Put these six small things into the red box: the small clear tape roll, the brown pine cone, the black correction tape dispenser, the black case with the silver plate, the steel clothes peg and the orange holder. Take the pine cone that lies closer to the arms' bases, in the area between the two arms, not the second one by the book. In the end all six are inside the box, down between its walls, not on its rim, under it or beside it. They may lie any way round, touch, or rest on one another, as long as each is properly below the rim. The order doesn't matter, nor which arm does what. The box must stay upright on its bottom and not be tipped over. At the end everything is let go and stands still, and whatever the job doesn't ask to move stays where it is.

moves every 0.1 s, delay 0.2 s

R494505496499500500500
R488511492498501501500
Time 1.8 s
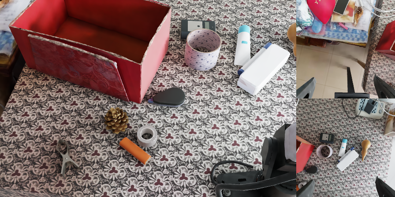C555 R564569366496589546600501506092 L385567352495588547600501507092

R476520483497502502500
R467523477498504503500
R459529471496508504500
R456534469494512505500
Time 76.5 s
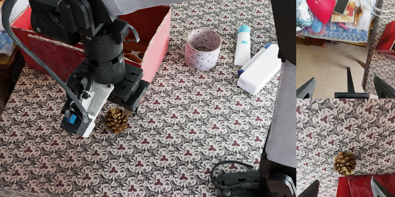C555 R485624332501600498410502544077 L385567352495588547600501507092

hold
hold
hold
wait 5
R499511500
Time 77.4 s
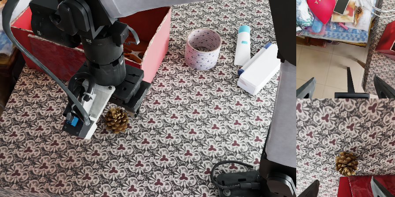C555 R485624332502600499410503543077 L385567352495588547600501507092

R499520501
R500524500
R501518500
R500514500
R499511501
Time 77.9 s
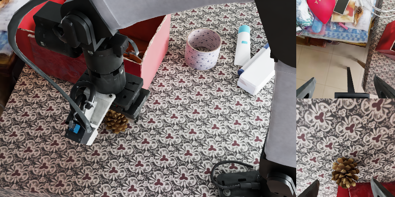C555 R485632332503600499410503543077 L385567352495588547600501507092

R500511500
R500509500
R500508500
R500508500
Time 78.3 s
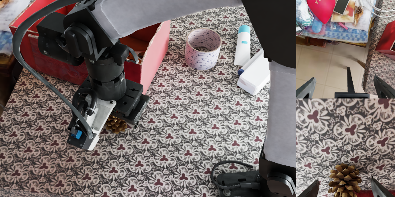C555 R485635332503600499410503543077 L385567352495588547600501507092

R500509500
R500507500
R500503500
hold
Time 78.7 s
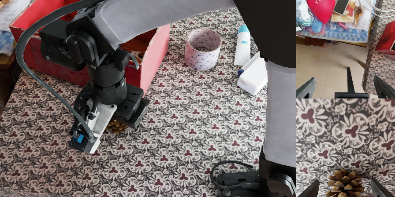C555 R485638332503600499410503543077 L385567352495588547600501507092

hold
hold
R499500501500500501460
R499500501500500501460
R500500500500500500460
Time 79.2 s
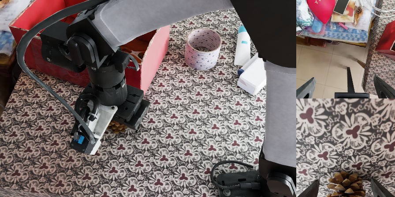C555 R485638332503600499410503543057 L385567352495588547600501507092

R500499500500500500460
R500499500500500500460
R500499500500501500460
R495485502502501502490
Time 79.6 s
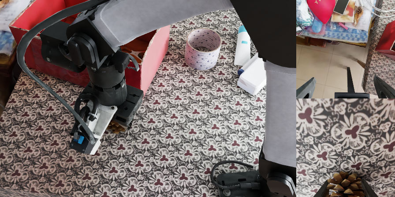C555 R485638332502600499410503543046 L385567352495588547600501507092

R491470504504502505490
R490451502506505506490
R487434501507508509490
R490419504507516511490
R495413508507523512490
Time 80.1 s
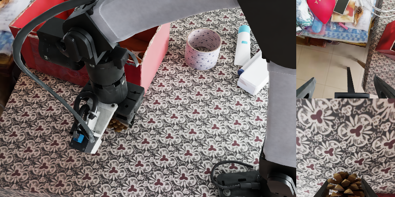C555 R486630331505600500410504544046 L385567352495588547600501507092

R501415517505532513490
R504419524504539514490
R506435537502544513490
R507448545500546512490
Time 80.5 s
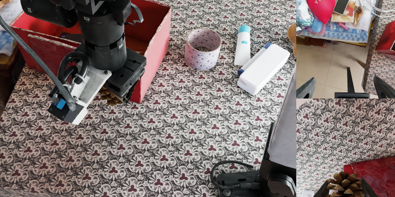C555 R487606333499600504423497564046 L385567352495588547600501507092

R507469556497549511490
R504487563494551509490
R503510560489551505490
R501522554487549503490
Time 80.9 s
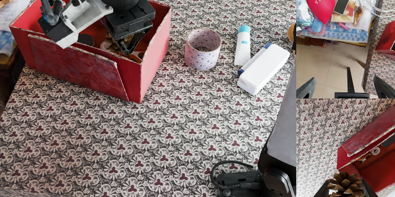C555 R491595351493599507462491592046 L385567352495588547600501507092

R498537540486545501490
R495547531486543499490
R493552519488536499490
R493553514490531500490
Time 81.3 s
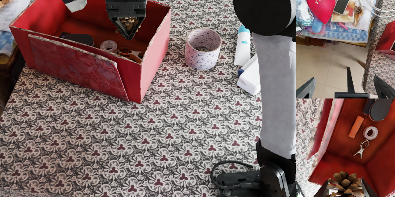C555 R493610366499600495506505600046 L385567352495588547600501507092

R498547505492524501490
R503544500492519501490
R503533498494513502490
R502524498495510503490
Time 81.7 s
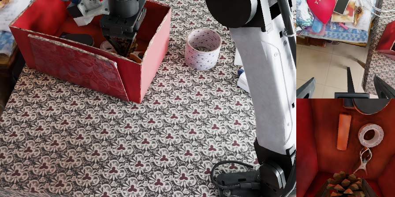C555 R491628369499599489529511595046 L385567352495588547600501507092

R501512499496507503490
R501505500497506502490
R500501501498505502516
R500500502498505502516
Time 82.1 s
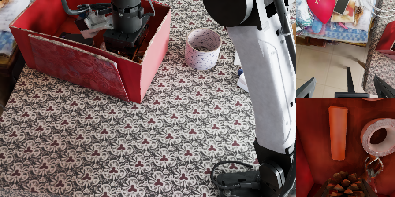C555 R492634368498599486534513593046 L385567352495588547600501507092

R500500501498504502514
R501500502498504502500
R501500502498504502500
R501500502498504502500
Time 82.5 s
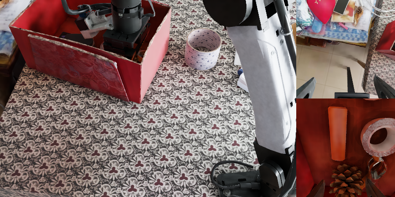C555 R492634368498599486534514593060 L385567352495588547600501507092

R499498500498503502500
R498496499498503502500
R498496499499502502500
R497496500
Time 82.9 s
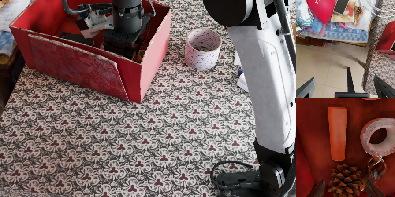C555 R491634368497599486535514593060 L385567352495588547600501507092

R498496500
R498496500
R498496500
R498496500
R498496500
R498496500
R498496500
R498497501
R499497501
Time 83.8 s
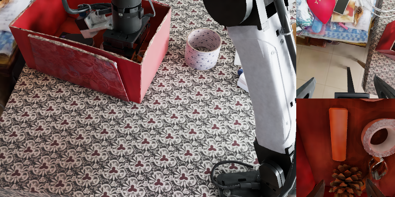C555 R491634368496599485535515592060 L385567352495588547600501507092

R499497500
R499497500
R499497500
R499497500
R499497500
R499497500
R499497501
R499497501
R500497501
R500497502
R500497502
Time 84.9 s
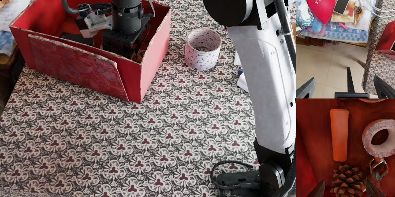C555 R491634367496599485536516592060 L385567352495588547600501507092

R500497502
R500497502
R500497502
R497483504501501502500
R494470507501501503500
R491445509503501506500
R489428511505501509500
R498425502515501515500
R506425496526502520500
